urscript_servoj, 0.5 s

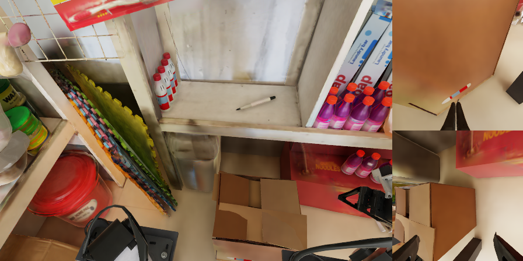R joints -50 127 44 -17 -40 -45, 236 -340 379, 42 51 -75, -1 -82 -57, 89. L joints -121 180 66 13 -64 -92, 24 -29 210, 82 -39 -42, -49 -85 -17, 0. Camera -85 1 1038, 63 19 -75, 18 -98 -10
servoj([-0.8733, 2.2203, 0.7727, -0.2940, -0.6951, -0.7822]) # right
rq_move(8) # right
servoj([-2.1087, 3.1472, 1.1515, 0.2182, -1.1233, -1.6033]) # left
rq_move(255) # left

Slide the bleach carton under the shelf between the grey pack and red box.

rq_move(5) # right
servoj([-1.9277, 3.5513, 1.6021, 0.5212, -1.3263, -1.4254]) # left
